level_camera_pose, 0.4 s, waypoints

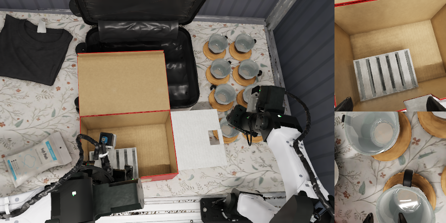R 312 792 290, -18 90 39, 90 31 -30, 27. L -63 698 111, 10 84 54, 99 -6 -10, 82. Camera 886, 11 93 36, 99 -12 0
R578698322482590539590531470027 L484675278510584554599494490082

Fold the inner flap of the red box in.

R575695325465578552593536508027 L493673271503581558600496500082
